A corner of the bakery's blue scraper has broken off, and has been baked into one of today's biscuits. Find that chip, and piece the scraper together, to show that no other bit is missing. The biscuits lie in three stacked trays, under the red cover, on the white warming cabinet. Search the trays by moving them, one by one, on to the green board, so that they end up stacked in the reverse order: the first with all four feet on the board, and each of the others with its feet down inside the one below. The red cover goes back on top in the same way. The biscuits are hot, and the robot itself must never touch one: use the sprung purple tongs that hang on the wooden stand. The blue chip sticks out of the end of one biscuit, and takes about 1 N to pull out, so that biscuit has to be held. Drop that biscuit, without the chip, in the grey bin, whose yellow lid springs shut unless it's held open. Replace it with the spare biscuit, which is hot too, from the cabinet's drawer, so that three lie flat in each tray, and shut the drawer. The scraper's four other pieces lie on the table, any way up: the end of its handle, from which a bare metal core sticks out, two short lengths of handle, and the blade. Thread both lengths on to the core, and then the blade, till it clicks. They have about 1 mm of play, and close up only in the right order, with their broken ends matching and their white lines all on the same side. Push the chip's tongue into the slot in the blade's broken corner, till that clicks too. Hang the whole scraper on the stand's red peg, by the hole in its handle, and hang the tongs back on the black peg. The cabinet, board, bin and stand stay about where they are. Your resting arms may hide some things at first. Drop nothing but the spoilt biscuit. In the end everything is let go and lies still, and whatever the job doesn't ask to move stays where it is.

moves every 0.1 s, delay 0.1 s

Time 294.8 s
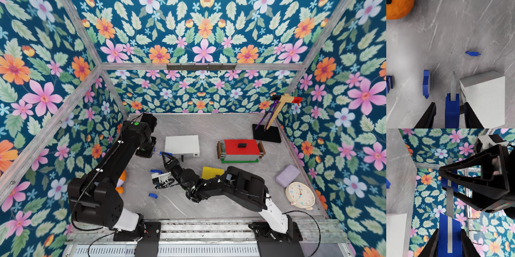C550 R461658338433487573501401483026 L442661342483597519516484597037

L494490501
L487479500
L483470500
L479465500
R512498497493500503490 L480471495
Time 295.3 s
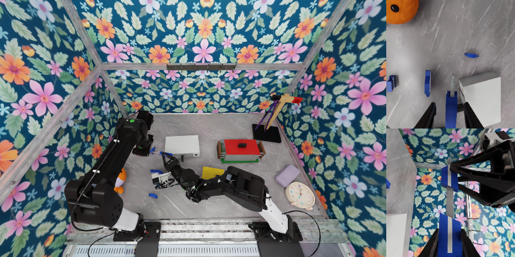C550 R461658338433487573501401483026 L439655342483597519515483597037

R523496494486499506490 L482478491
R529496492480499509490 L486485488498503500500
R527497491476499511490 L490486487499503499500
R523505492474499510490 L494487488500503499500
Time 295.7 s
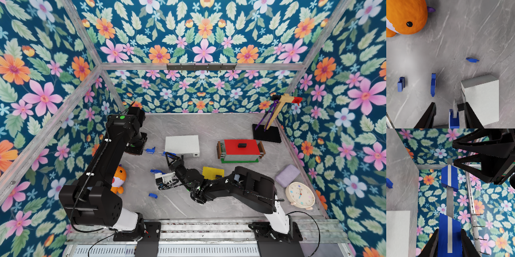C550 R466653336433489573509401494025 L434651339483597516515486598037

R523515493472499508490 L496488489500503498500
R522521493471499507490 L498490489
R522521492470499507490 L498493489
R521521491470499507490 L499495488500502499500
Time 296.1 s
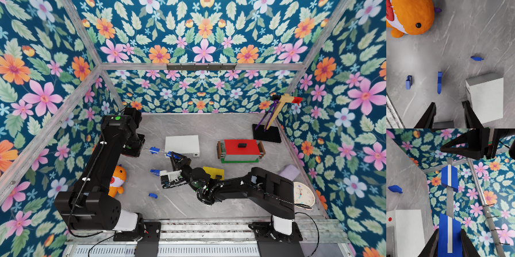C550 R473650334432498574522404517025 L434649335485598515516488598037

R521520491470499508490 L500498487
R520521491470498507490 L500501487498502498500
R520523490470498507490 L501502487498502498500
R519524488470497507490 L502502487499502498500
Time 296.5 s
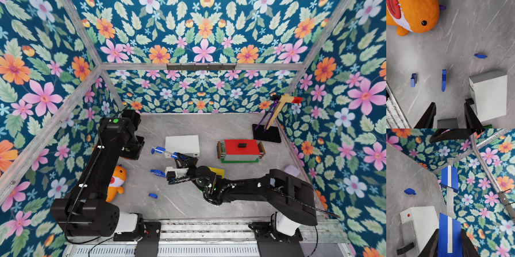C550 R479649332432508573533415540025 L434649332487598514517489598037

R519525487470497507490 L502502487499502498500
R518525487470497506490 L503503487499502498500
R518524487470497506490 L503504488499503498500
R518524486470497507490 L503505488499503499500
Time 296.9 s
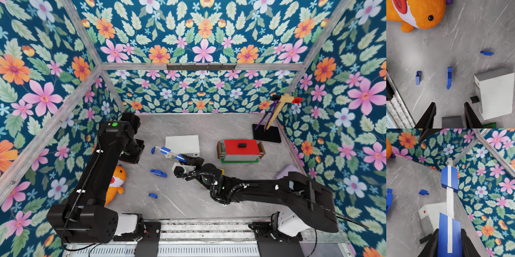C550 R485649330429517568541432560026 L435650328489599512518490598037

R518524485470496507490 L504505488
R518525485470496507490 L504505489500502499500
R518524484470496506490 L505506489500502498500
R518524484470496507490 L505507490
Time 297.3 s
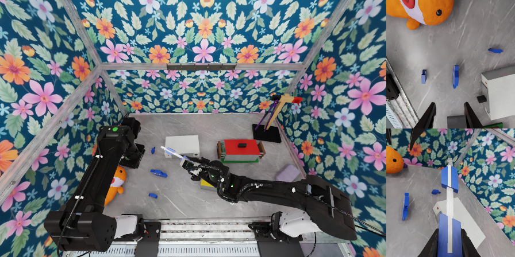C550 R491649327425525562547454575026 L436652323490599510519493598037

R517523483469496507490 L505508491500502498500
R517524483469496507490 L506508492501502498500
R517523482469496506490 L506508494501502498500
R517523481469495506490 L506509493501502498500
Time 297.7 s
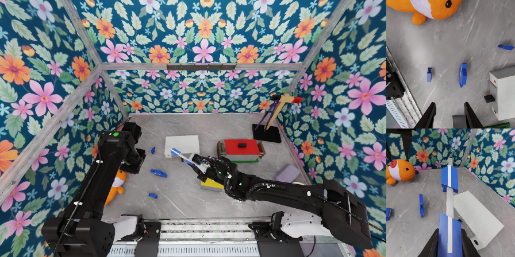C550 R496650325421530553550480585026 L437655318492599507520495598037

R517522481469495507490 L506510494501502498500
R517523480469495507490 L506511494502502498500
R516523480469495507490 L506511494502501498500
R516521479469495507490 L506512494502501498500
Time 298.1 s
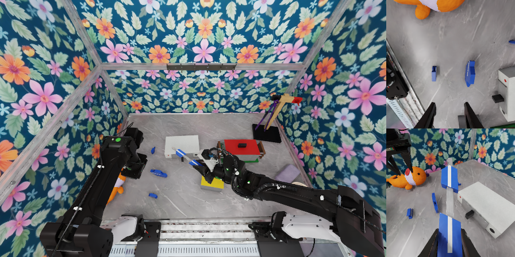C550 R501650323416533544549508587026 L439659314493600504522497597037

R516519480469495508490 L507512495502501498500
R516519479470495508490 L507514495501501498500
R516519479469495508490 L507514495
R515518479469494508490 L507516495502500498500
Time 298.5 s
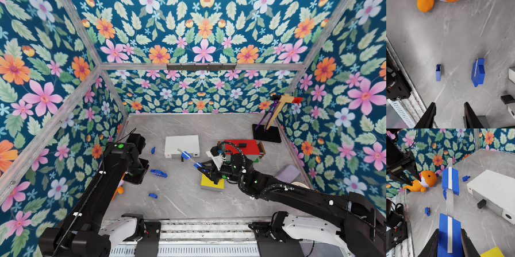C550 R507651320412532534545535582026 L441664310495600503524499597037

R515516479470494508490 L507516494502500497500
R515515479470494508490 L507517495502500497500
R514515478470494509490 L507518495502500497500
R514513479470494510490 L508519496502501498500
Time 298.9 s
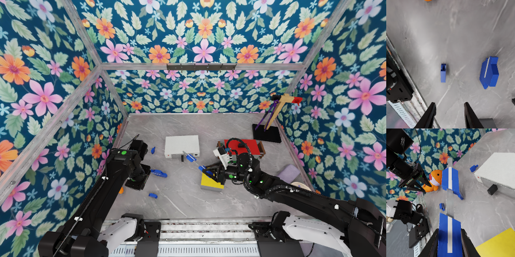C550 R512652317408530525539559571026 L442670306496600501525500597037

R514511480471494510490 L508520496502501498500
R514508480472494511490 L508522496502500498500
R512506481474495510490 L507522497502500497500
R508506483479495508490 L506517500503499498500
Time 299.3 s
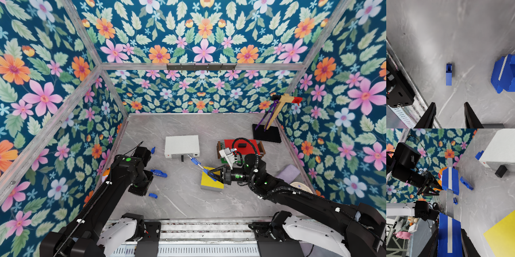C550 R517654314405525517530580553026 L444677301498600498526502596037

R506506485483495506490 L505513503503499498500
R505506488486495505490 L505511505504500498500
R505507489488496503490 L504512504503500498500
R505508490490497502490 L504511503503500498500
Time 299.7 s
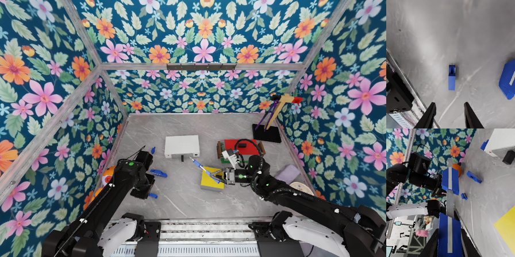C550 R519653311403520511523589540026 L445682300499600498526502596037

R504509490491497502490 L504509504503500499500
R505510491491497501490 L504508504
R505510492492497501490 L504508504
R504510492492497501490 L502507503
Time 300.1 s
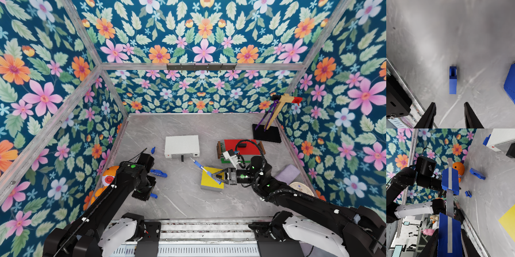C550 R520653310402517509519592535026 L446685299499600498527502596037

R503510492494498500490 L502505504
R502510493495498499490 L501502504
R502510494496498499490 L501500505
R502511495497498499490 L501500504
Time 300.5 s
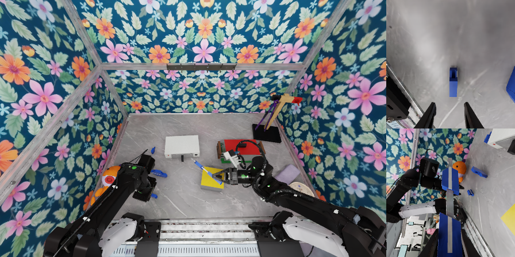C550 R521653310402516508517593532026 L446687299499600499527501596037

R502511495497498498490 L501500504
R502512495497498498490 L501500503
R501513495497498498490 L501500503
R501513495497498498490 L501500503
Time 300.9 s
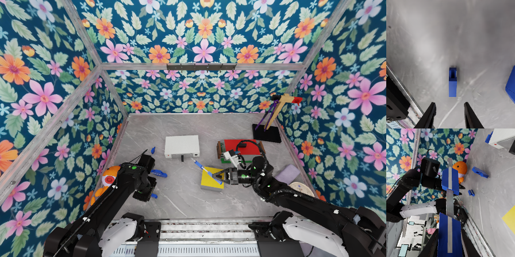C550 R521652310401515508517593532026 L446687299499600499527501596037

R501513495497498498490 L501500503
R501514495496498497490 L501500503
R502514495496498497490 L501500503
R501513496496499497490 L500500502
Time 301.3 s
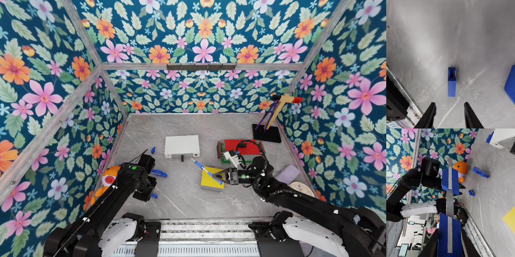C550 R521652310401514508516593532026 L446687300500600500527500596037

R501513496496499497490
R501513496496499497490
R501513496496499497490
R501513497496499497490
R501513497496499497490
R501512497497499498490
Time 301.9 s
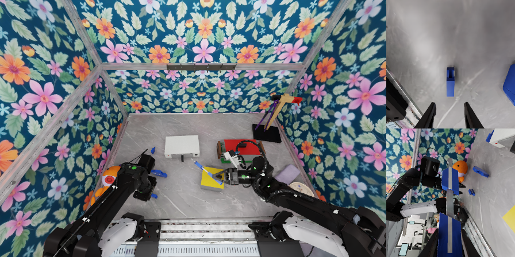C550 R521653309401515507516593532026 L446687300500600501527500596037

R501510497497499498490
R501510497497499498490
R501507498
R500507498
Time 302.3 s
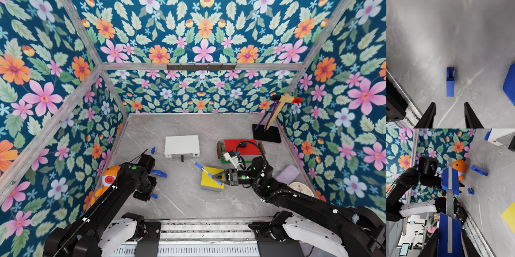C550 R521654309401515507517594531026 L446687300500600501527499596037

R500507498
R501507498
R501507498
R501507498
R500507498
R500507498 L501512500
R501507499 L502521500500499500500
R501507499 L502522500
R500507499 L503520503
R500507499 L504517507
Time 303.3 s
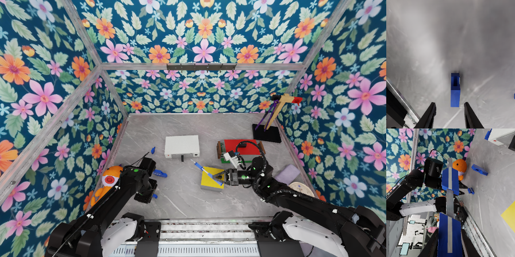C550 R521654309401515507517594531026 L446692298499600499526501596037

R500507498 L504516506
R500506498 L503513505
R500506498 L502511504
R501506499 L502510503
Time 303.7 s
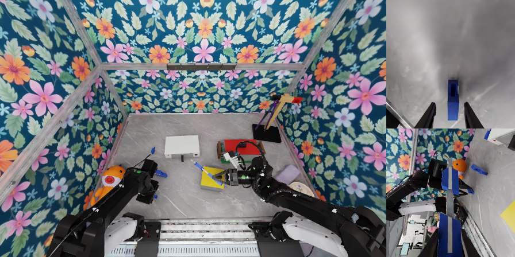C550 R521654309401516507517594530026 L447697299500600500526500596037

R501506499 L502510502500500500500
R500506498 L502510502
R500506498 L502510502
R500506498 L501507502
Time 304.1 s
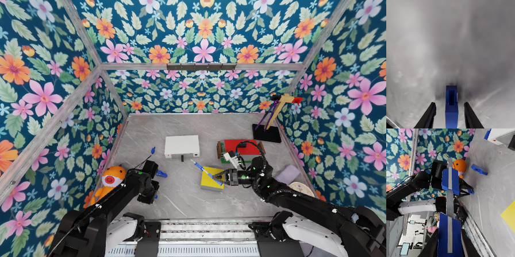C550 R521654309401516507517594530026 L447700299500600501526499596037

R501506499 L501504502
R501506499 L501502501
R500505499
R500505499
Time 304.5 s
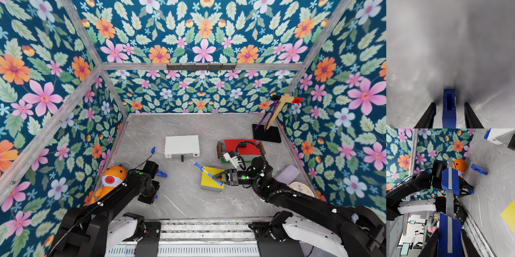C550 R521654309401516507517594530026 L447701300500600501527499596037

R500505499
R500505499
R500505499
R500504499
R500503499
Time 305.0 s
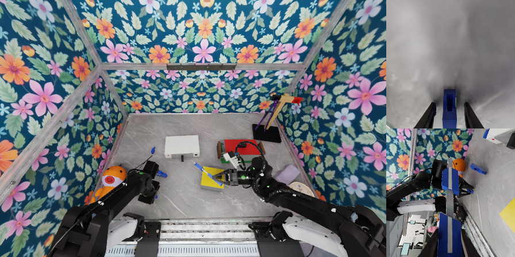C550 R521655309402516507518594529026 L447701300500600501526499596037

hold
hold
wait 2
L500500500500500500463
L500500500500500500463
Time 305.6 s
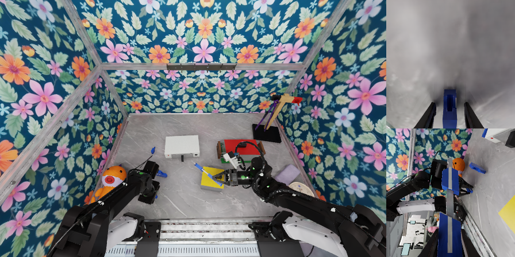C550 R521655309402517506518594529026 L447701300500600500526500597027

L500500501500501500484
L500500502500501500489
L500500502500501499489
L501500502501501500489
L500489502
L500477502501500499490
L503464505501501499490
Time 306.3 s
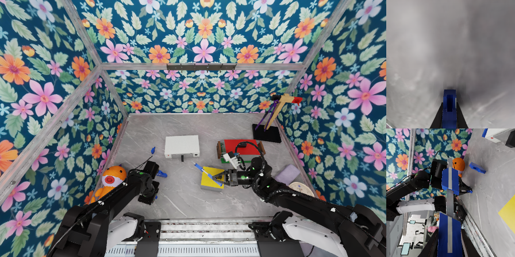C550 R521656309402517506518594529026 L447701299499600500526500597013

L506454509502502499490
L514451515503506498490
L520451517503508498490
L528453524505510498490
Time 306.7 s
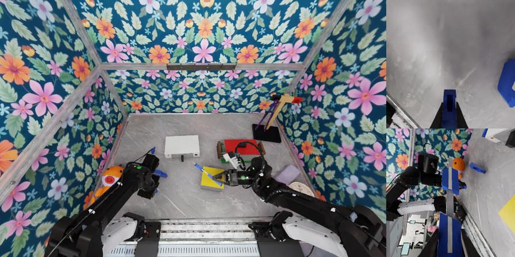C550 R521656309402517506518594529026 L450688305501600505529495595013

L533456529506511497490
L536460533507512497490
L537460535508512497490
L535464533508511497490
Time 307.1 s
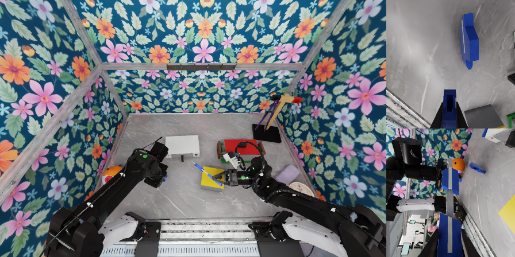C550 R521656309402517506518594529026 L462675315505599512541487590013

L532468530508510497490
L528473527507510498490
L529474525507510498490
L530474525508511498490
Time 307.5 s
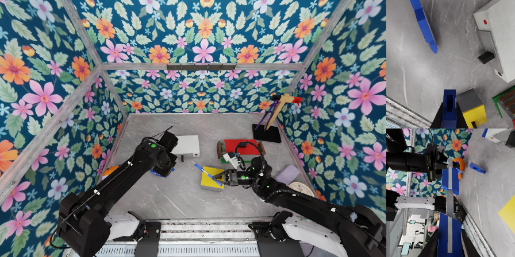C550 R521656309402517506518594529026 L473667325510598518549479584013

L528475523508510498490
L520479518507508498490
L518482515506507499490
L517484511506506499490
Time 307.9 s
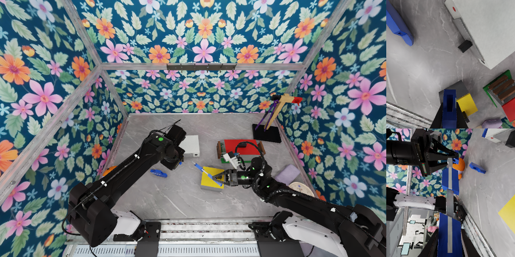C550 R521656309402517506518594529026 L481662330514596522556473579013

L518485510506506499490
L515486510506505499490
L512486511506503499490
L510487511505503500490
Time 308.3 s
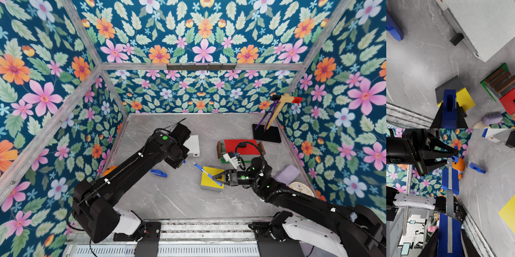C550 R521656309402517506518594529026 L486660331516596523559471575013

L510487510505503500490
L509487510505502500490
L509488508505502499490
L507488508505502499490
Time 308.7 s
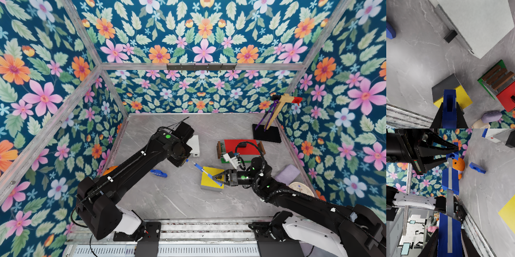C550 R521656309402517506518594529026 L489659332517595525561470573013

L504490508504501500490
L503490508504501500490
L502490508504501500490
L502491507504501500490
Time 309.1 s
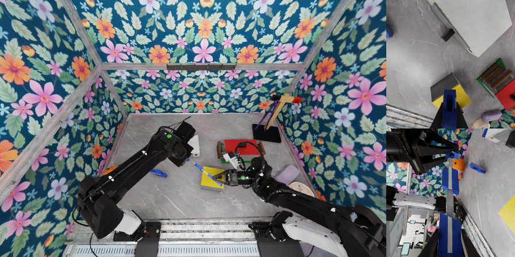C550 R521656309402517506518594529026 L490658333518595525561469573013

L501491507504501500490
L501491507504501500490
L501491507504501499490
L501491507504500499490
L501491507504501499490
L501491507504501500490
L501491507504501500490
L501491507504501499490
L501491507504501499490
L501491507504501499490
L501491507504501499490
L501491507504501499490
L501491507504500499490
L502492506503500500490
L501494504
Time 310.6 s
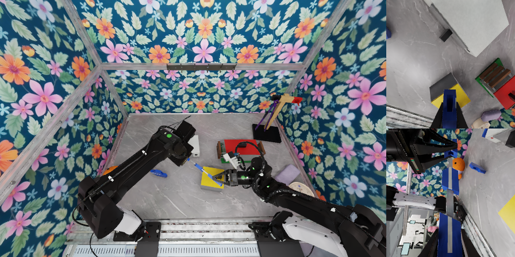C550 R521656309402517506518594529026 L491657333518595526562468572013

L500496503
hold
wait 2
L502500500501502501508
L505500500501503502500
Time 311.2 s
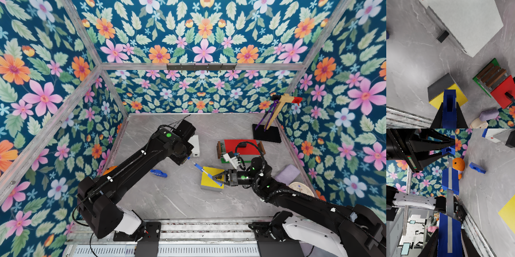C550 R521656309402517506518594529026 L491656334518594528562467571013

L507500499501504502500
L509500499501504502500
L509500498501504502500
L508501498501504503500
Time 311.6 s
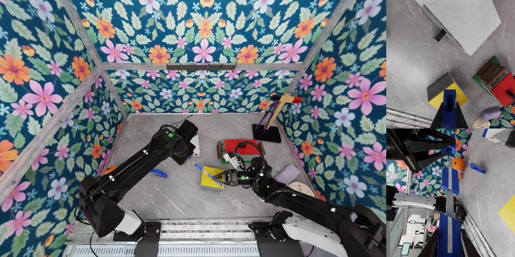C550 R521656309402517506518594529026 L493655334518594529564467569013

L505501498500503502500
L502501499
hold
hold
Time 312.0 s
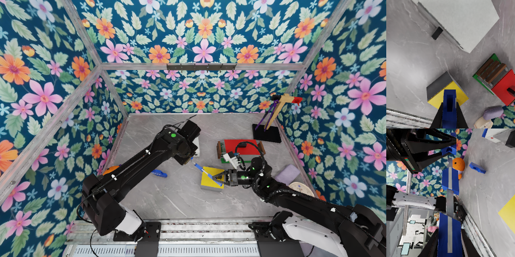C550 R521656309402517506518594529026 L495655334518594529567467567013

hold
L500502499
hold
hold
hold
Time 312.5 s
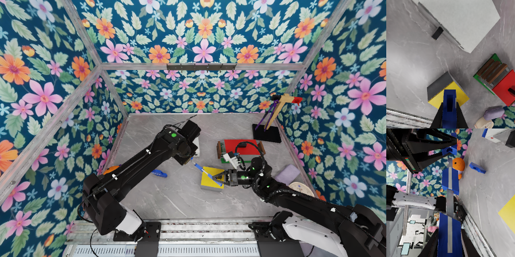C550 R521656309402517506518594529026 L495656334517594529567467567013

hold
L497501498500498500500
L495502497499496499500
L493503496499494498500
L492503494499493498500
L492503492499493497500
L496499493500494497500
L499498494501496497500
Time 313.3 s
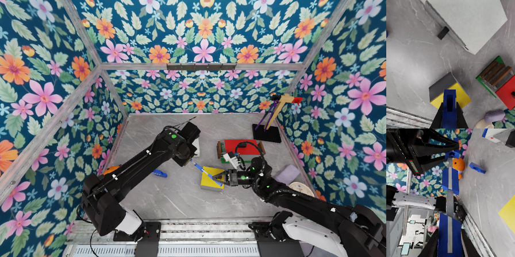C550 R521656309402517506518594529026 L493657333516595527565469570013

L500498496501497497500
L499498496501498498500
L499498497501498498500
L499498497501498498500
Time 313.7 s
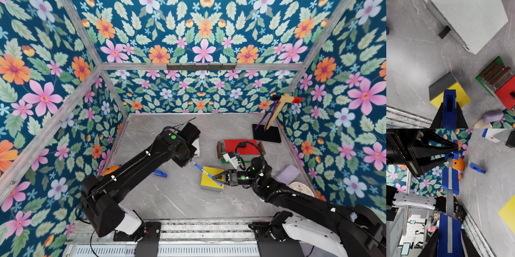C550 R521656309402517506518594529026 L494657332516595527563469571013

L499498497501498498500
L498498497501498498500
L498498497501498498500
L498498497
L498498498501498498500
L498497497
L498498497
L498498497
L498498497
L498498497
L498498497
L499497498
L500498500
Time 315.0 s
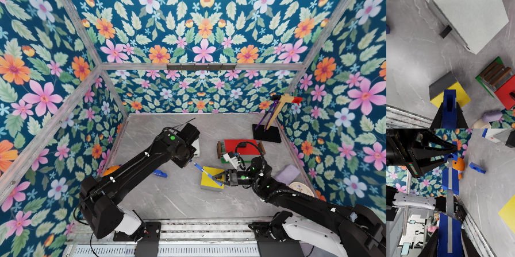C550 R521656309402517506518594529026 L493657331516595528562468572013

hold
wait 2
L502501499
L503501498
L504501497
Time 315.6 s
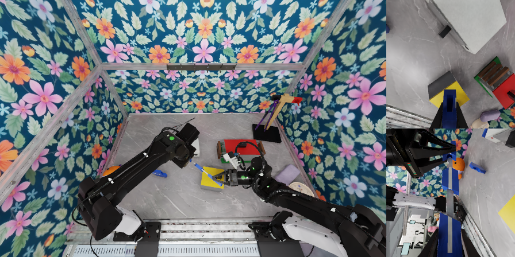C550 R521656309402517506518594529026 L493657331517594528561467572013

L504500497
L504501497
L505501496
L505501496
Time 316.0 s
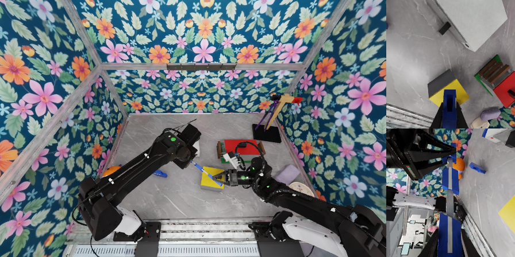C550 R521656309402517506518594529026 L495657330517594528561467572013

L505501496
L503501497
L502501498
hold
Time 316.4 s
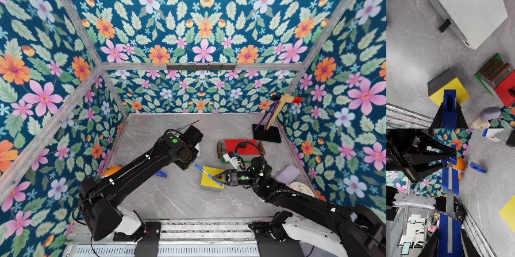C550 R521655308402517506518594529026 L496657329517594529561467572013

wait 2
L504501497499501499500
L507501495498502498500
L510501492497502497500
L513502490497501497500
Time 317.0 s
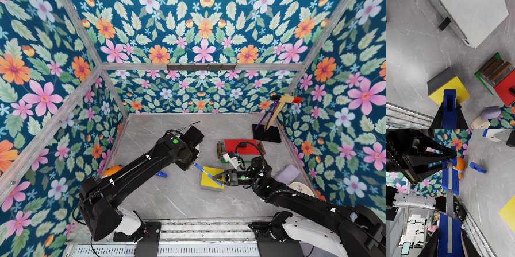C550 R521655308402517506518594529026 L497657329517594528561467572013

L516502487497501497500
L518502486497501497500
L517502487498500498500
L515502489
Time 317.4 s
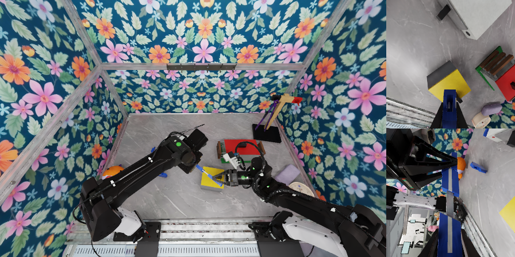C550 R521655308402516505517594529026 L501657325519594527562467571013

L513503491
L510503495
L508503496
L510503496
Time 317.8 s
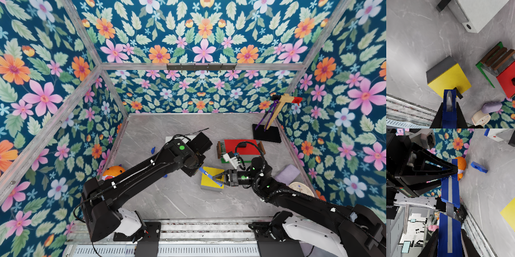C550 R521655308401516505517594530026 L503657322520594527561466571013

L511503494
L512503494
L510503495
L508502497
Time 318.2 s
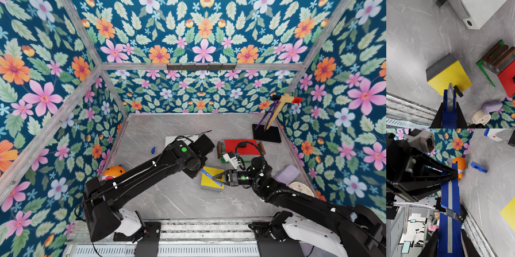C550 R521655308401516505517594530026 L505657320520594527561466572013

L506502499
L505502500
L505501500
L505501500
L505501500
L505501500
L505501500
